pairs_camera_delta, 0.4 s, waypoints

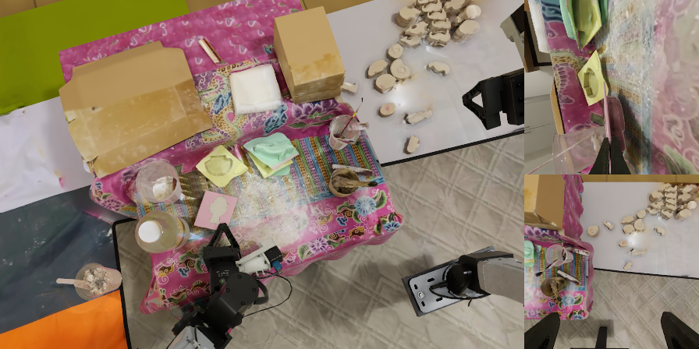R 356 -127 583, -16 -21 97, 95 -31 8, 92. L -80 113 796, -9 -78 62, 7 62 78, 4. Camera 843, 0 -25 -97

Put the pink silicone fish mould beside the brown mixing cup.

R: position x=+0 y=+0 z=+0 | L: position x=+40 y=-21 z=-45 rotation rx=+5.8 ry=+3.9 rz=-6.8 grip=-4
